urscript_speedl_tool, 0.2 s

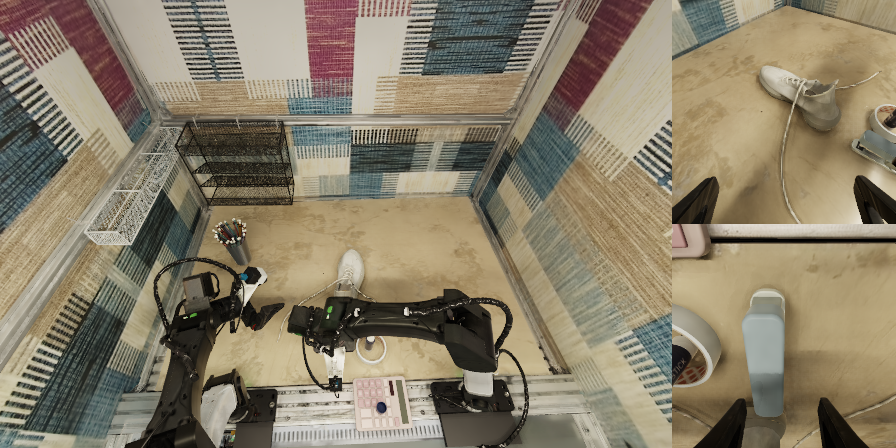R -13 801 248, -1 99 17, -100 -1 -4, 49. L -182 705 344, 72 43 55, 61 -1 -79, 92. Camera 879, -1 77 64, 100 1 0

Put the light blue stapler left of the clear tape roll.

speedl(in_tool([-0.023, 0.000, -0.136, 0.01, 0.00, 0.01]), a=5) # right
rq_move(51) # right
speedl(in_tool([0.000, 0.000, 0.000, 0.00, 0.00, 0.00]), a=5) # left
rq_move(1) # left
